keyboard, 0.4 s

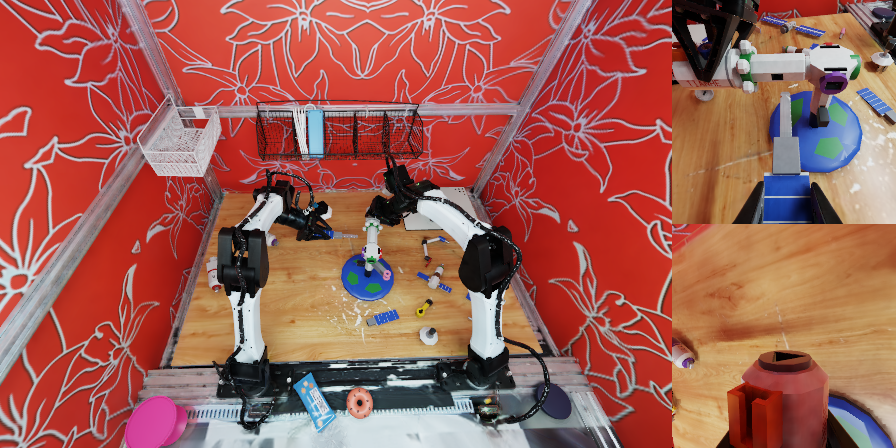R 135 707 618, -42 84 35, 87 48 -10, 48. L -24 694 540, 86 51 -6, -10 4 -99, 31. Camera 863, 0 77 64, 100 -1 0

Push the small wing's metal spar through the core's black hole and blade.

R> x44 L> d13 f3 w7 e1 x31
